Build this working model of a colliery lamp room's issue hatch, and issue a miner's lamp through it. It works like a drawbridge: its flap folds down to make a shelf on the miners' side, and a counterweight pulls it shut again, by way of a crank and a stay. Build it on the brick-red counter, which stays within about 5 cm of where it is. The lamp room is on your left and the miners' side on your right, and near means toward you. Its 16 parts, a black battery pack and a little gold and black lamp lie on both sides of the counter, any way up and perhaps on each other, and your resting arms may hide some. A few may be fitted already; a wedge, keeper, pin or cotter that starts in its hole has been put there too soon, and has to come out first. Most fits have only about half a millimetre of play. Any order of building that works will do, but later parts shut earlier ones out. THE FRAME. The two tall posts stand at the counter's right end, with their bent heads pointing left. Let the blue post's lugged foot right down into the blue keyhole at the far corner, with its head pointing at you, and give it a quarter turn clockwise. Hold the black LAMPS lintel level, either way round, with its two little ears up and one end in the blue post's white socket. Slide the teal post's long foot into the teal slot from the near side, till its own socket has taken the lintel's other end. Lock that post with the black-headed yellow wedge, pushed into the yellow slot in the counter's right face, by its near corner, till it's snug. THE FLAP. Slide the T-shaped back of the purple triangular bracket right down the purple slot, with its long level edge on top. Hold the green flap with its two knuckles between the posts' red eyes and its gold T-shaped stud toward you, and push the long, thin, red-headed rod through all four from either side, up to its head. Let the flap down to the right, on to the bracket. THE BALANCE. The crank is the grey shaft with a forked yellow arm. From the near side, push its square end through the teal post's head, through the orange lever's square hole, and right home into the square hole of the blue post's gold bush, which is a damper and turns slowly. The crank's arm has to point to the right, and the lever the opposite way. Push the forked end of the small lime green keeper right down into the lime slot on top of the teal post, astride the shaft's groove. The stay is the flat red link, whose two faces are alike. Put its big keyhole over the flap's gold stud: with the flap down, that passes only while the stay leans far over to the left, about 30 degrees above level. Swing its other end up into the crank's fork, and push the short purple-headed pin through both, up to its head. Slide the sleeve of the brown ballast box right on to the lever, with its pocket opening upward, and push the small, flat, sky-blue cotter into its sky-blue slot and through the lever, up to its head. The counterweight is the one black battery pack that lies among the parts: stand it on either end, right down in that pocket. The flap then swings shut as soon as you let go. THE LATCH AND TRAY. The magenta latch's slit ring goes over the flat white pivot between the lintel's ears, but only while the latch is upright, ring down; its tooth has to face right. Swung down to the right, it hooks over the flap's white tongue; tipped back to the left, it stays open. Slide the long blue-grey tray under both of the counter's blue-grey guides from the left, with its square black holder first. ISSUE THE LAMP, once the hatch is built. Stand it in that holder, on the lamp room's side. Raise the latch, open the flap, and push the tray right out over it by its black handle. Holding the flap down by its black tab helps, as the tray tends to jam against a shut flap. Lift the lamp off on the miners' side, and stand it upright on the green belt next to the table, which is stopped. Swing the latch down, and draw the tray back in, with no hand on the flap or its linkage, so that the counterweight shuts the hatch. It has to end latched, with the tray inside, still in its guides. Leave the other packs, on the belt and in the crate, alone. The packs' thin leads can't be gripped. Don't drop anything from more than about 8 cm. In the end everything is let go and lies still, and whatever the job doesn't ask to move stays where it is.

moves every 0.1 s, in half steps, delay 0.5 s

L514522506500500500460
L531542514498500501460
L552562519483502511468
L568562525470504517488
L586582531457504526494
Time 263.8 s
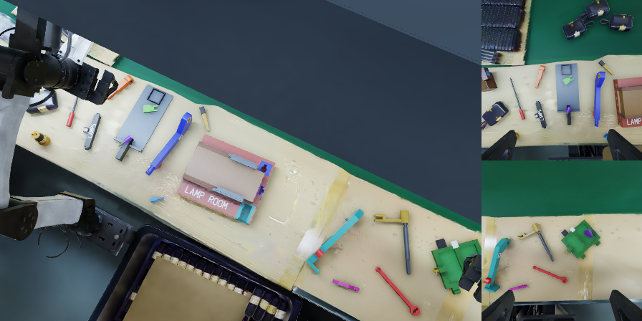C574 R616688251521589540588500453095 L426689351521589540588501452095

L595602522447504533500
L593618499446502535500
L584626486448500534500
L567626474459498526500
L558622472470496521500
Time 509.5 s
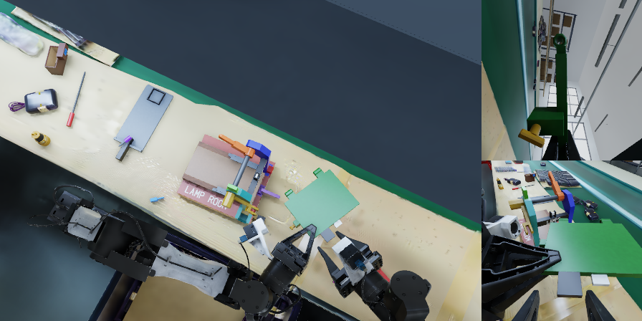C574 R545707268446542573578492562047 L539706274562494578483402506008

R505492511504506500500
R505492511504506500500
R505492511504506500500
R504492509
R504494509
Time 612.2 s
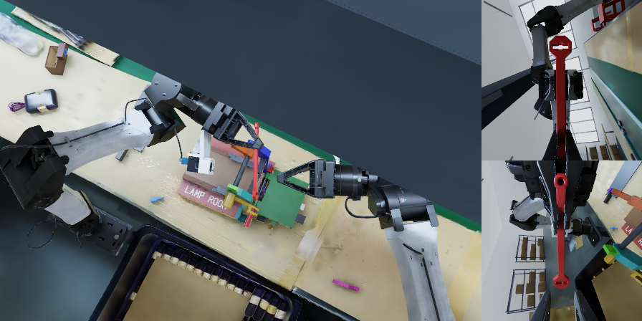C574 R518677294403524508525595517025 L511676307580491441525595518008

R499504503
R501504502
R500504500
R500504500
R500504500
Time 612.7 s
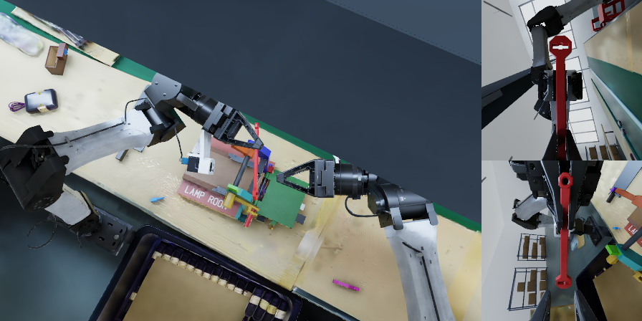C574 R518676293403522507523596518025 L511676307580491441525595518008

hold
hold
hold
R513508489512504492500 L488502495502490504492
R524516481525506483500 L480504490504480507492
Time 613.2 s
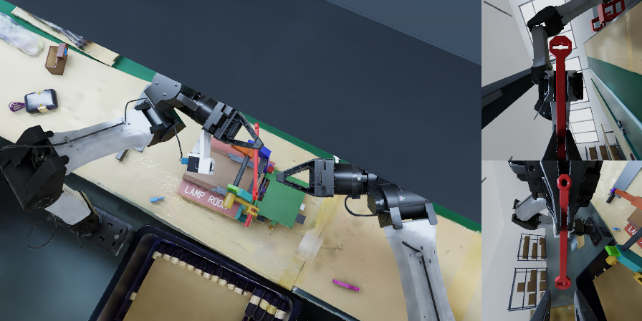C574 R518677294403522507523596517025 L511676307580491441525595518008

R540524467541510471500 L469500477506468508492
R552518457559514462500 L462480467511460504492
R564522449572516456500 L459482453513452505492
R569532451578518451500 L460494450512446510492
R570546461584518448500 L466508448511442513492
R572554469585518445500 L468516453510438515492
R573560476585520445500 L474526459510438515492
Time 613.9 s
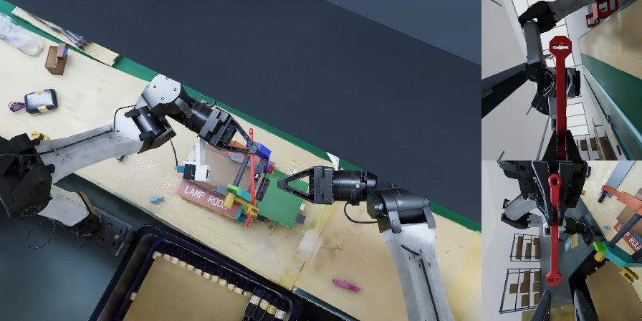C574 R521683290405530512532591525025 L507678303586496449517597520008

R573558480585520445500 L475532468510436515492
R569550486580518450500 L480538477510434515492
R565542493575518452500 L480540483509432514492
R556532501568516458500 L482546491510430511492
R550528502559514462500 L483552497509428509492
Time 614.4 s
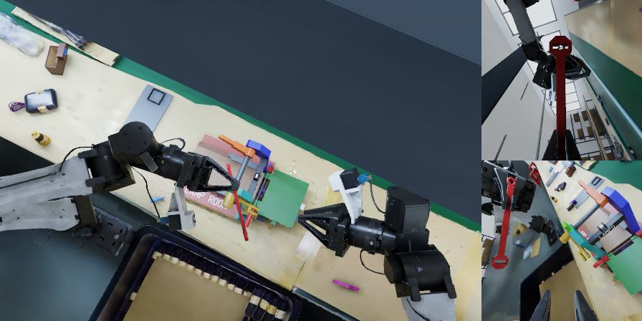C574 R533695276418545535557562553025 L499679284596504472504596529008

R546518504553514467500 L490574507508422507492
R543514506548512470500 L496596511505418506492
R533500508536510478500 L505614529505418502492
R522488514526508485500 L509612542502420495492
R517480516520506490500 L514594556498430487492
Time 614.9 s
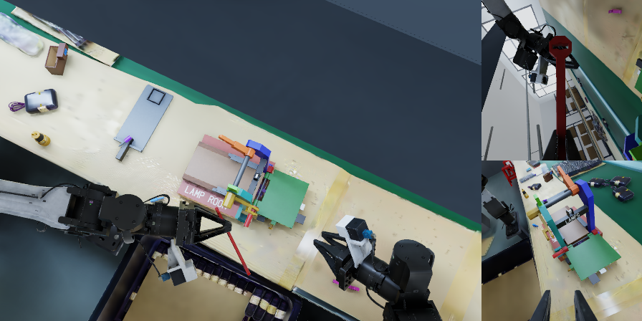C574 R542709268433547558572524565025 L496692269598519499483592535008

R513482514514506493500 L517578558495440480492
R512486510511506495500 L517548548491456478492
R512488507509506496500 L517528539490466476492
R510490506507506496500 L516508532490474476492
R507494505505504497500 L516504528491480478492
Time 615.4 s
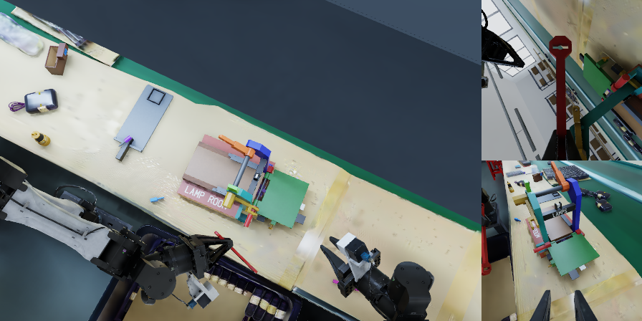C574 R546712267439543567576506565025 L496724269585533541452580536008

R504498503 L514506524493484481492
L514510524494484483492
L513512522495486485492
L513512522495486485492
L513506522493486486492
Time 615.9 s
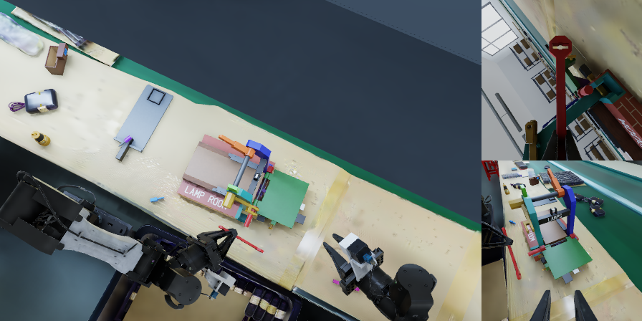C574 R547711268442541570577501563025 L498737275577530555448581529008

L514502524495488485492
L514494524495490485492
L516486523495492485492
L513482522496494487492
L515482522497496490492
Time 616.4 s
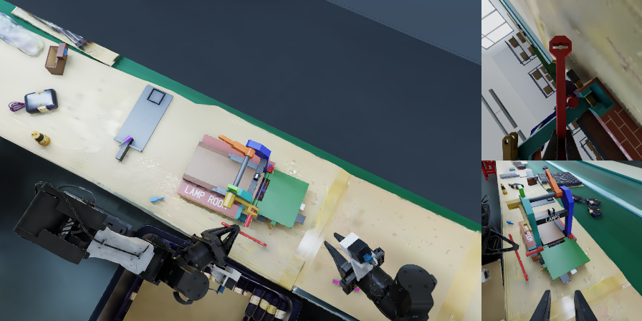C574 R548711268442541571578501563025 L499744279574530560447580526008

L514486515498498492492
L511484514498496492492
L510484515498494492492
L508484516500494491492
L508484516500494491492
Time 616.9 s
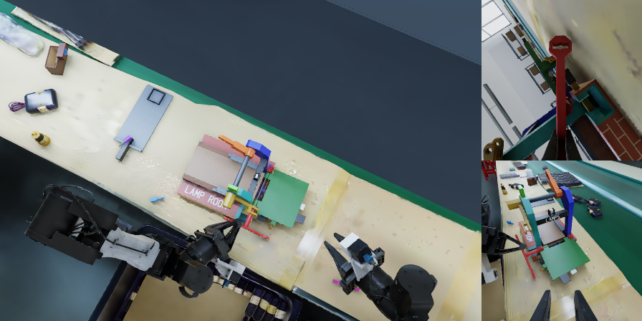C574 R548711268442541571578501563025 L501745282573529561448582523008

L508484516500494491492
L505484515498492492492
L503484516498492492492
L503484516498492492492
L503484516498492492492
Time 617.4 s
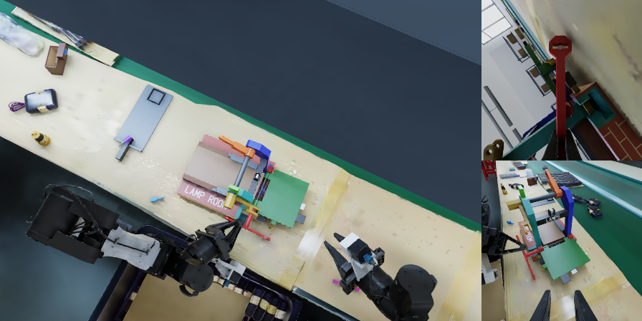C574 R548711268442541571578501563025 L501746282574529560448582524008

L503484516498492492492
L503484516498492492492
L503484514498492492492
L503484514500492491492
L502484517500492491492
L501484511498492492492
L497484504498492492492
L495484498499492494492
L492482493499492494492
L490474489501494493492
L489468483501496493492
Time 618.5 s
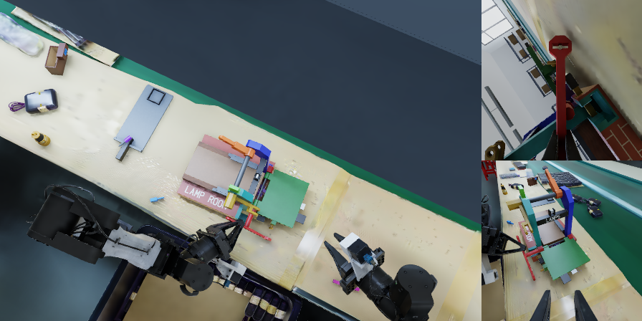C574 R548711268442541571578501563025 L502746281575529559449583524008

L492468484499498494492
L496470487498498492492
L497474486496500493492
L499478485496500493492
L502486490497500495492
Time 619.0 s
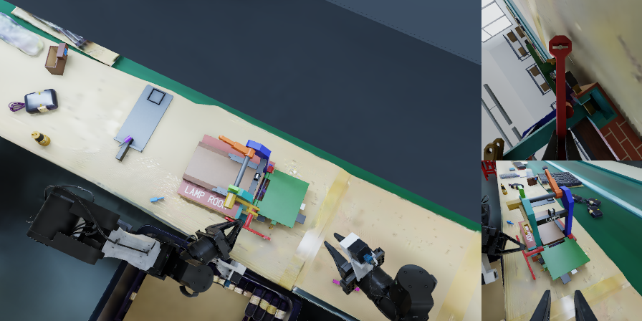C574 R548711268442541571578501563025 L501745282574529561449583523008

L506492495497498495492
L507494496
L506494495
L508496498
L511498504
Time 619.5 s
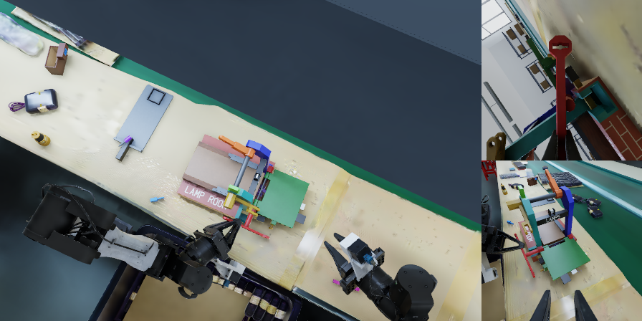C574 R548711268442541571578501563025 L500744282573528563449583523008

L511498504
L510500502
L511502499
L512504501
L511506499
L509508496499506503492
L507510488499508503492
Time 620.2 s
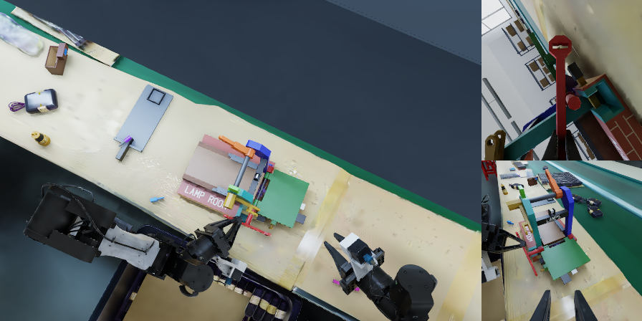C574 R548711268442541571578501563025 L501743284572526564451584521008

L507510488499508503492
L507510488499508503492
L505512488500508504492
L504510489500506504492
L503506492
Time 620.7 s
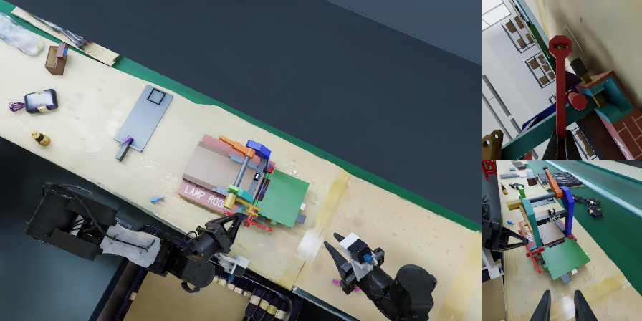C574 R548711268442541571578501563025 L501742285571526565451585520008

L502502495
L501502497
hold
hold
hold
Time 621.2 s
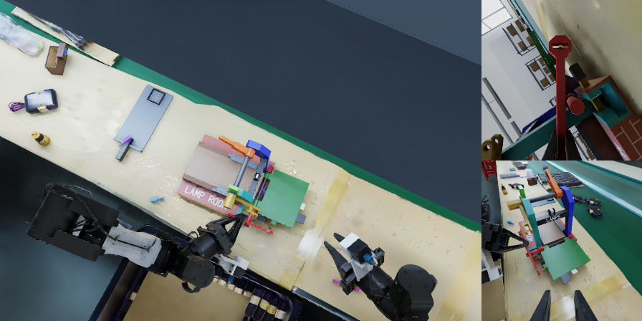C574 R548711268442541571578501563025 L502743284573527563451584521008

hold
L502498504500502500492
L504498507498504501492
L504496509497506499492
L503494512496506500492
L501492511497504499492
L500490504
L497490504
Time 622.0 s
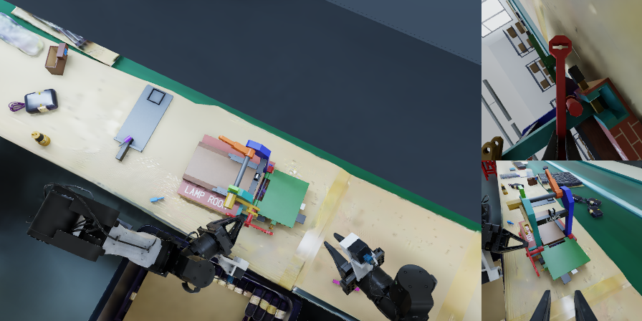C574 R548711268442541571578501563025 L502744284573527562450584522008

L497488504
L496488506
L496488506
L498490505
L501492502
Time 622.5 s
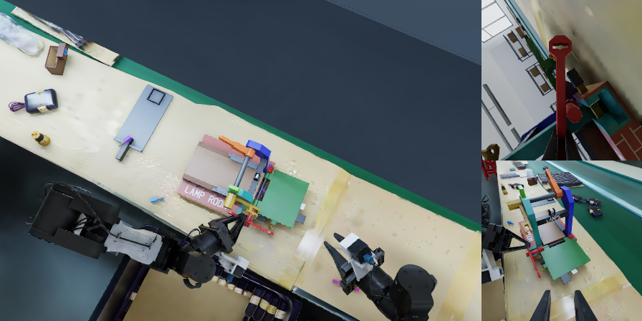C574 R548711268442541571578501563025 L503745285574529560449583522008

L503496501
hold
hold
hold
L501500502
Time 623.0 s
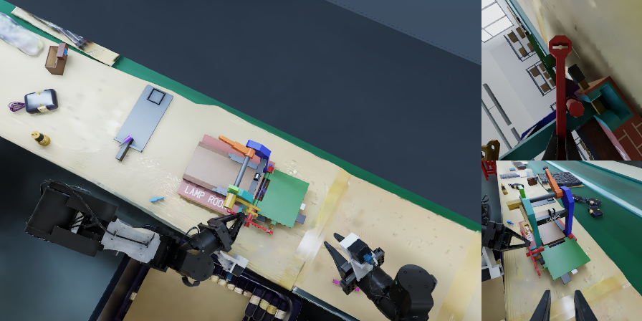C574 R548711268442541571578501563025 L503743285575529560450584522008

hold
L501500502
L501500502
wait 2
L501500502
hold
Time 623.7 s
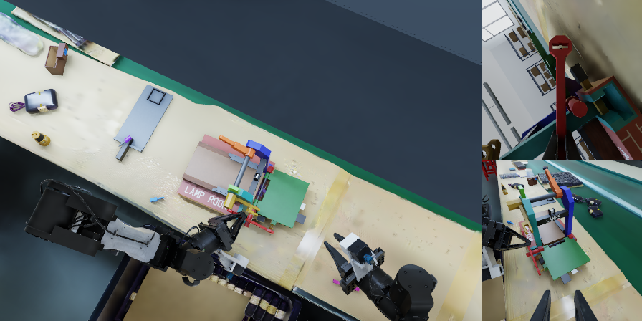C574 R548711268442541571578501563025 L503743286575528560451584522008

L502500504
L502500504
L503500505
L502502504
L502502504
L502502504
L502502504
L503504505
L502504504
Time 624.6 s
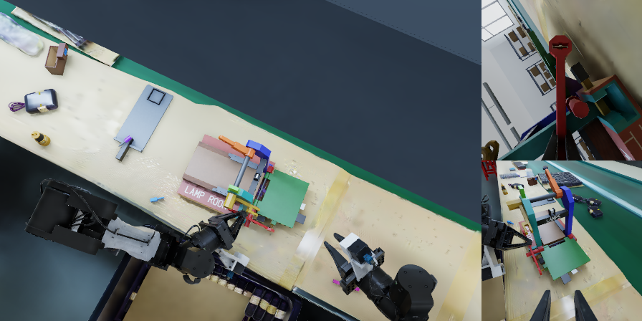C574 R548711268442541571578501563025 L503743287575528560451584522008

hold
hold
L500504500
L500504500
L500504500
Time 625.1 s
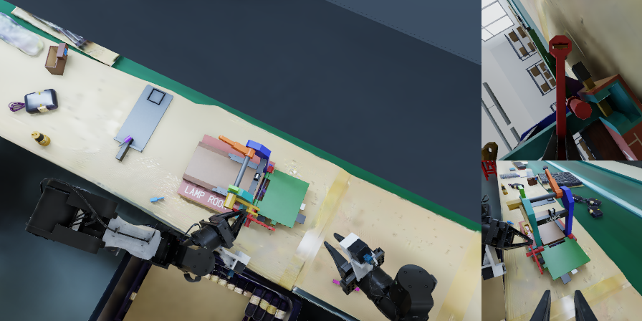C574 R548711268442541571578501563025 L504743288575528560451584522008

L500504500
L500504500
L500504500
L500504500
L500504500
L500504500
L500504500
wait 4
L500500504
L501498511500498500492
L500498509
L501498506
hold
L499498503
L499498503
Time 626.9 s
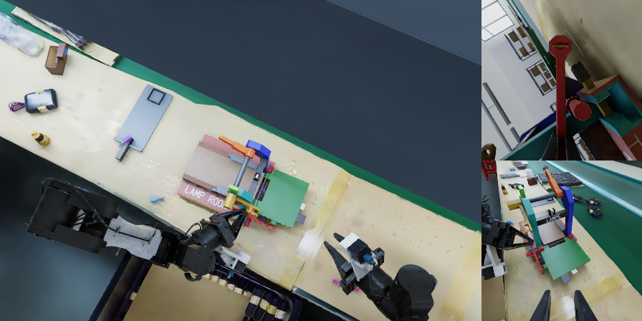C574 R548711268442541571578501563025 L504743288575528560451584521008

L500498504
L500498504
L499498503
hold
L499498503
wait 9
L504494503504500507492
L509488500508500516492
L513484498510500524492
L513484496511500528492
L514484493512500530492
L514484491512502530492
L514484491513502531492
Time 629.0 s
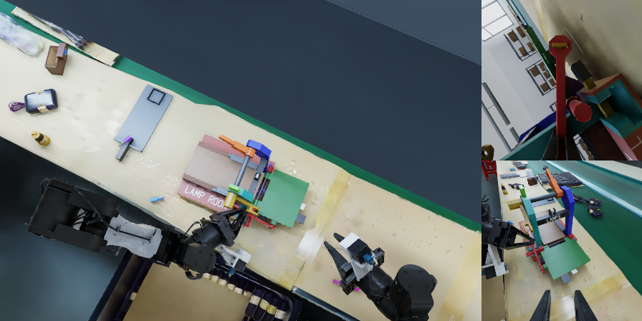C574 R548711268442541571578501563025 L505743288574529560449583522008

L514484489513502531492
L514486489513502531492
L514486489512502530492
L514492487512502530492
L512496488513502531492
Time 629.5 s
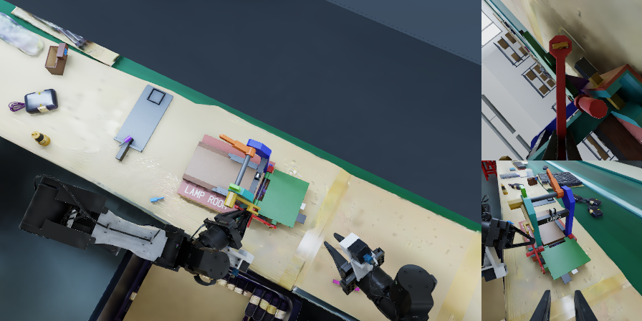C574 R548711268442541571578501563025 L507739287568537563436572527008

L505504488510502524492
L502508490507502514492
L497510490504502509492
L500510491504502507492
L500508491503502505492
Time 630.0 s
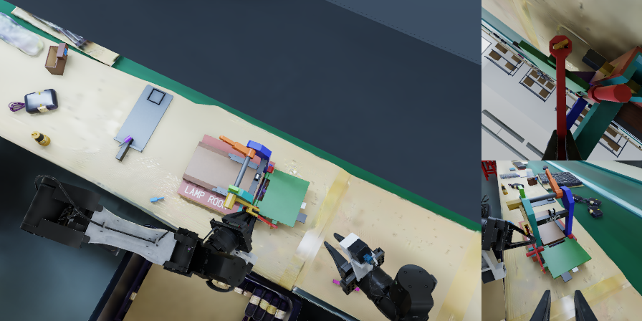C574 R548711268442541571578501563025 L510735286561544566425557532008

L500506491
L500504491
L501504493
L500502496
L500502496
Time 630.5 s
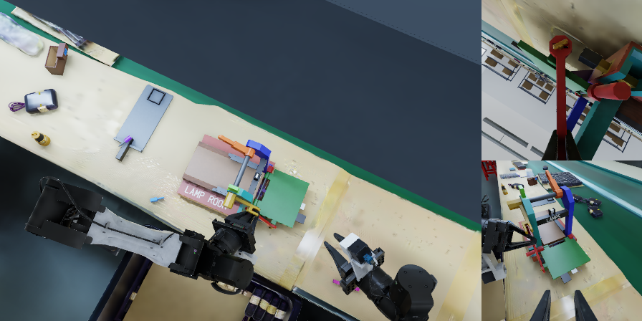C574 R548711268442541571578501563025 L510735286559546566422553533008

L500502496
L500502496
hold
hold
hold
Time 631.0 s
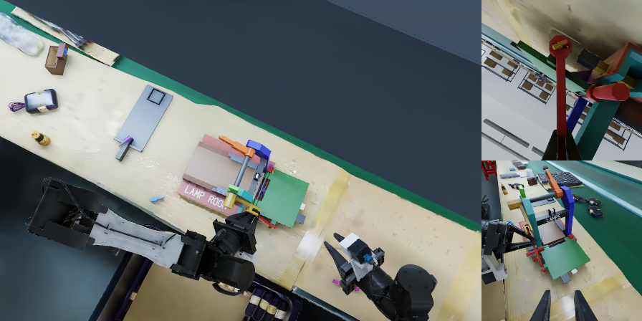C574 R548711268442541571578501563025 L511736286558546567421551534008

hold
L502500499499500503492
L505500502498500505492
L504500503
hold
L503502501498500505492
L506498499499500507492
L507498496501500511492
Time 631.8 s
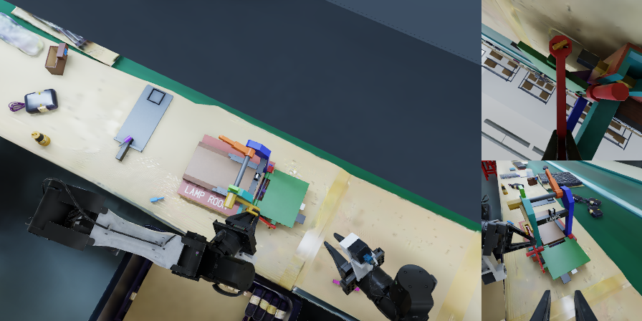C574 R548711268442541571578501563025 L511736286558546567421550534008

L505498497503500510492
L504498498503500512492
L504498498503500512492
L504496498504500513492
L503496496504500513492
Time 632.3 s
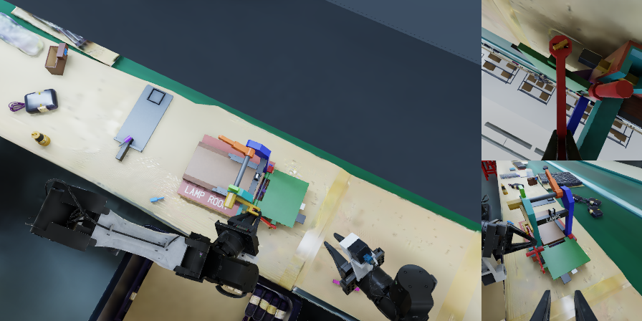C574 R548711268442541571578501563025 L512735286556547568419547535008

L501498497503500510492
L497500499503500505492
hold
hold
hold
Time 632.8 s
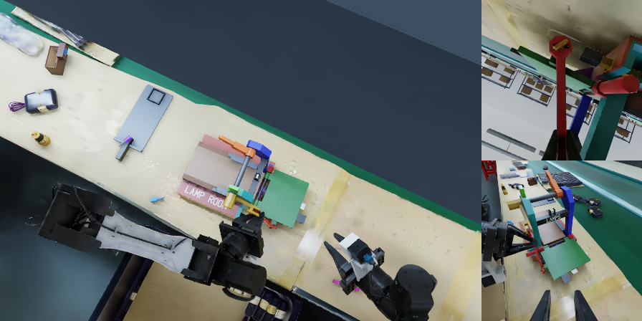C574 R548711268442541571578501563025 L513734285553550569415539536008

hold
R479512493500490500500
R456524483500480500500
R440552482501466502500
R431572487504456503500
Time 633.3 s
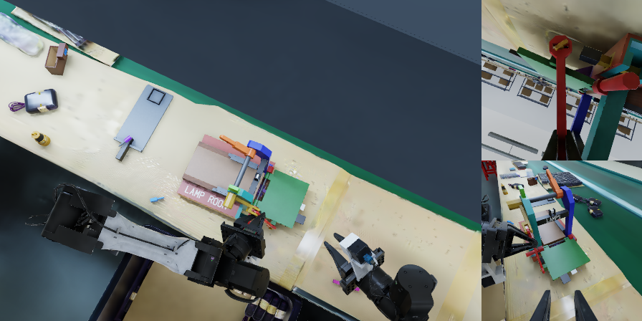C574 R548711268442541570578501563025 L513734285552550569415537536008

R432586511508452503500
R430590530511448504500
R431564545518454505500
R433538550525460506500
R440504550530466507500
R447488555528472507500
R452484552525478506500
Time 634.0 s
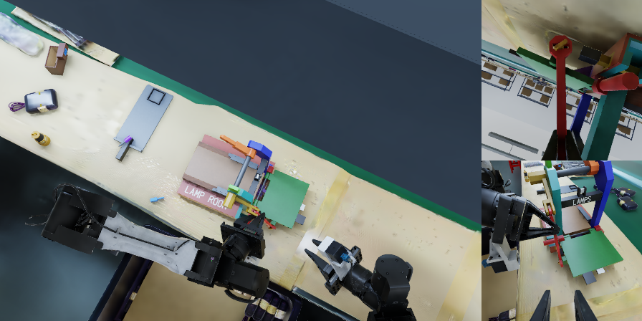C574 R536730267427546551561508579025 L513734285552550570415537537008

R455490544520482504500
R468494525513486505500
R480492514508490503500
R488488508508494503500
R488488508508494503500
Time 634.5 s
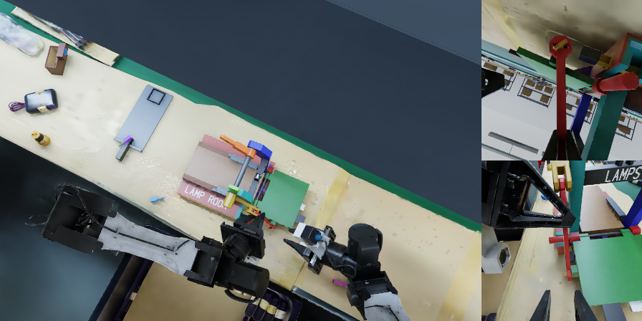C574 R527740275418542539545505589025 L513734285552550570415537537008

R489492505505496502500
R491492504505496502500
R493496504
R495498503
R496500502
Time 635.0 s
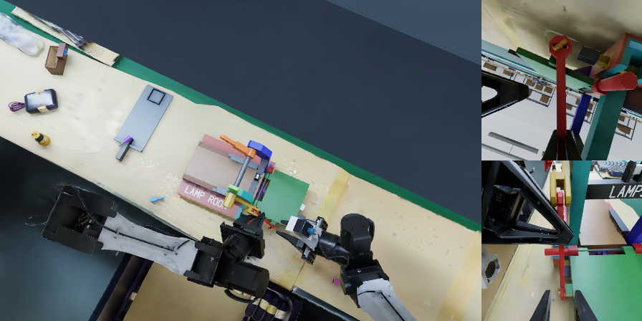C574 R524740278416540537541502591025 L513734285551550570415537537008

hold
hold
hold
hold
hold
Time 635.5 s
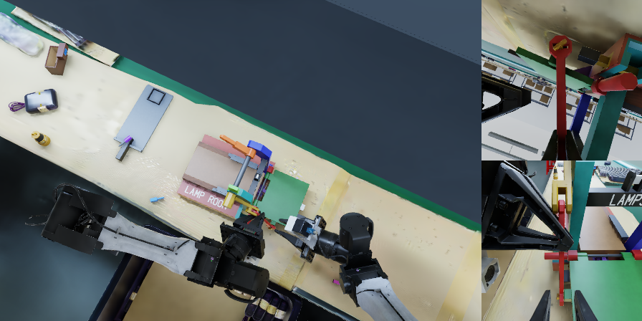C574 R523739278415539537540500592025 L513734285551550570415537536008

R490504503
R479508508498498501500
R475510512
R478510515
R483506515
R486506516500506500500
R489506519499508498500
R491508518499508498500
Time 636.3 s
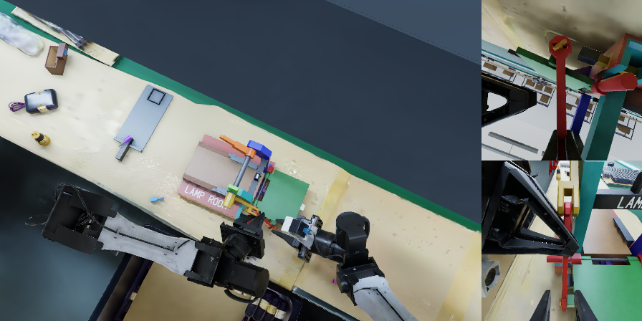C574 R520740279414538534537500593025 L513734285551550570415537536008

R493506517499508498500
R494508516499508498500
R496506515499508498500
R498506514499508498500
R498506514499508498500
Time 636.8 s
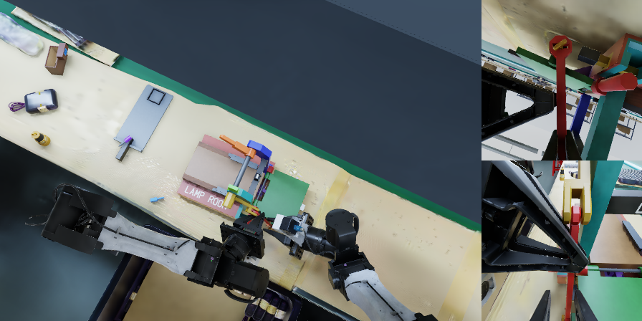C574 R516741280413538533536501593025 L513734285551550570415537536008

R500506513499508498500
R501504511499508498500
R503504510499508498500
R504502509499508498500
R506504508499506498500
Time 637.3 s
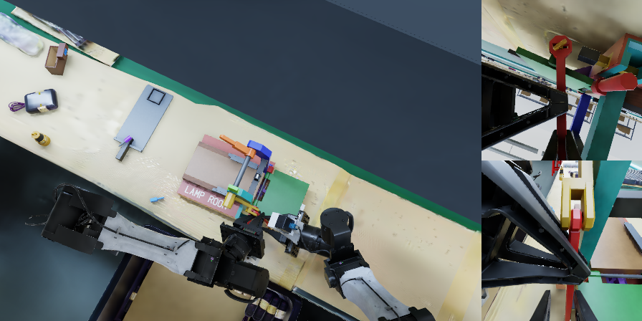C574 R514742281414538533536500593025 L513734285551550570415537536008

R506504508497506499500
R505504506
R504504505
R504502503
hold
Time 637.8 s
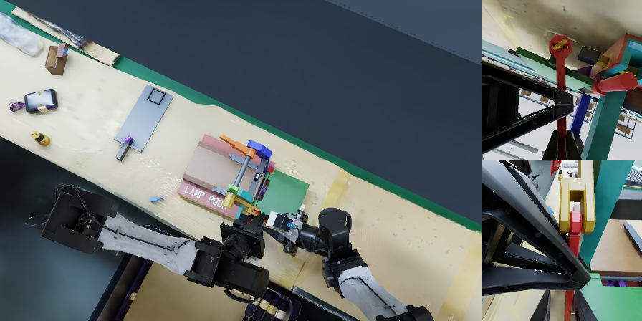C574 R513742281414538534537500593025 L513734285551550570415537536008

hold
hold
R500500500500500500483
R500500500500500500483
R500500500500500500491
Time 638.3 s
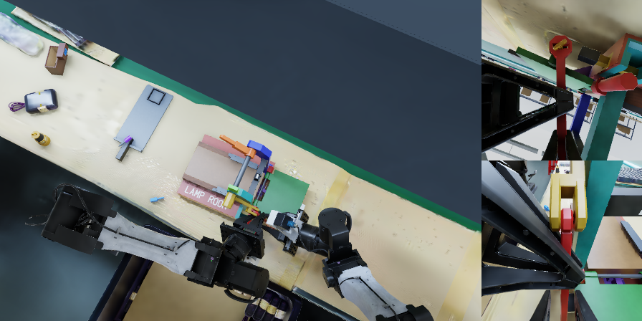C574 R514743282415538535539501592025 L513734285551550570415537536008

hold
hold
hold
R500500500500500500493
R500500500500500500493
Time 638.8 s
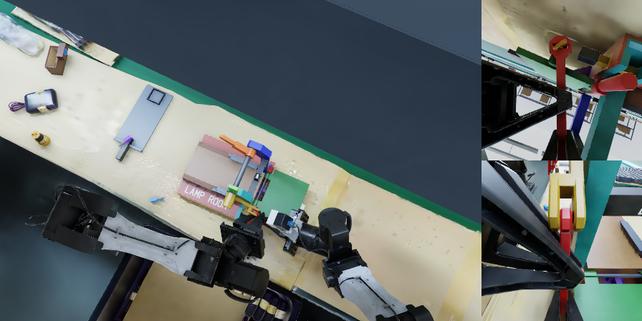C574 R514743282415538536539501592007 L513734285551550570415537536008

R499500498500500500495
R499500498500500500495
R500500500500500500495
hold
hold
hold
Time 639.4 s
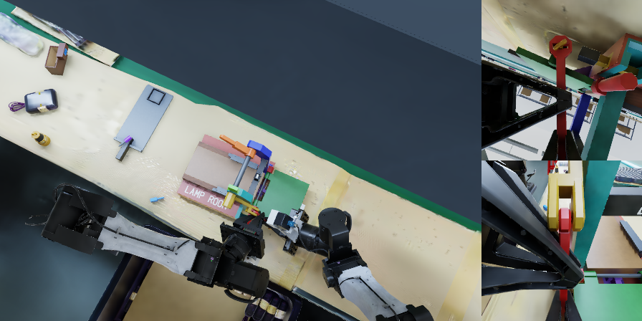C574 R514743282415538536539501592005 L513734285551550570415537536008

hold
L500500500500500500516
L499500498500500500516
L499500498500500500513
hold
L495494489
L489488481
L480478468
L474466461
L474454455498496492500
L476446451497494490500
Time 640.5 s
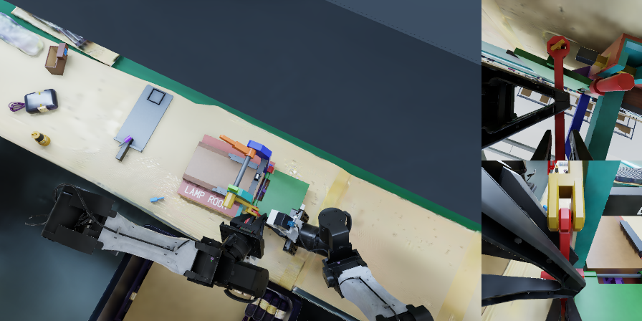C574 R514743282415538536539501592005 L513734285551550570414536537023

L479444452497492488513
L481448456497490488513
L478442468495484485508
L476436474492480484500
L467414501487470478500
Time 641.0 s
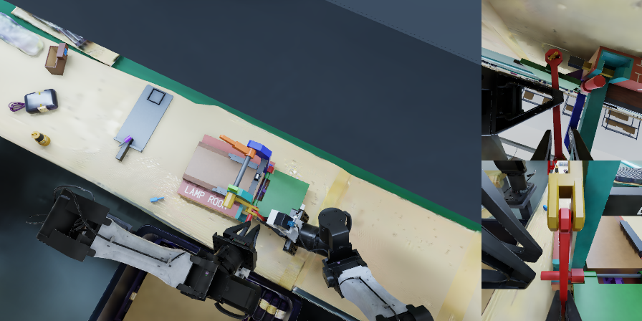C574 R514743282415538536539501592005 L508732276552552568414534539023

L459396525481460474500
L445382565475448468500
L435370594469440464500
L427376620465434461500
L425388630463432460500
